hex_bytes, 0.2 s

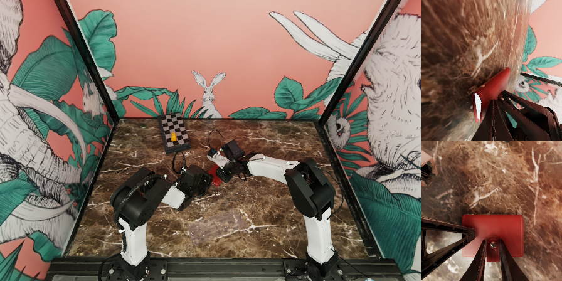R 55 847 508, -40 86 31, 63 0 78, 21. L 15 850 488, 51 54 67, 29 -84 45, 0. Camera 878, 1 77 64, 100 -2 0

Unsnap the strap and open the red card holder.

8008077FC800800800D6E7EF8027FE800800800FFE
